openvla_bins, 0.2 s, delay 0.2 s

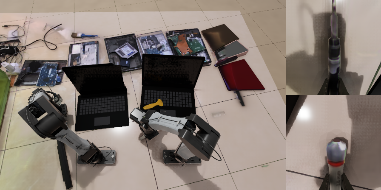R 31 224 885, 1 48 88, 56 72 -40, 17. L -485 131 938, 2 47 88, 95 -28 13, 14. Camera 904, -1 -47 -88

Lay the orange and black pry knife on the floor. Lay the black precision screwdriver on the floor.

128 128 128 128 128 128 8 128 128 128 128 128 128 0
